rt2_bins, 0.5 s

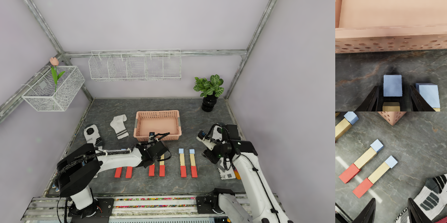R 216 -266 133, 33 32 -89, 70 -71 1, 48. L 282 21 25, 61 0 -80, -2 -100 -1, 45. Camera -50 -63 790, 64 -1 -77, -2 -100 0

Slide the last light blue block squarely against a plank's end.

0 128 128 128 128 128 128 126 120 128 156 129 128 128 132
